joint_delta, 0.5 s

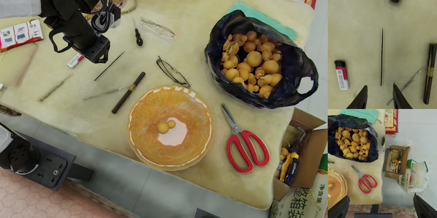R joints -14 78 100 -84 -6 -11, 279 -329 313, 48 0 -88, -1 -100 -1, 92. L joints -11 94 64 -50 0 5, 318 224 76, 18 -2 -98, -26 -96 -3, 35. Camera 49 -79 576, 35 14 -93, 37 -93 0

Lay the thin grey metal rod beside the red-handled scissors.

L518530473552524532499
